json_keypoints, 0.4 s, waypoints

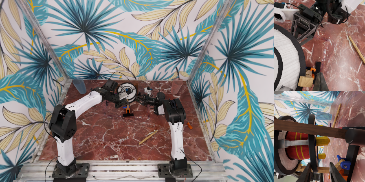R 465 -77 102, 20 98 1, 17 -2 -99, 34. L 381 -12 157, 10 -71 -70, -97 -23 10, 0. Camera -110 -60 911, 63 -2 -78, 0 -100 2
{"right": {"points": [440.1, -194.8, 100.6, 460.0, -76.6, 128.7, 469.0, -77.9, 75.3]}, "left": {"points": [369.7, 73.4, 240.3, 371.7, -14.4, 157.9, 391.0, -9.8, 155.8]}}

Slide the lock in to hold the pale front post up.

{"right": {"points": [397.9, -248.8, 119.5, 440.1, -133.9, 132.2, 453.0, -145.9, 80.7]}, "left": {"points": [369.3, 74.0, 239.7, 372.7, -13.8, 157.3, 392.0, -9.0, 155.5]}}
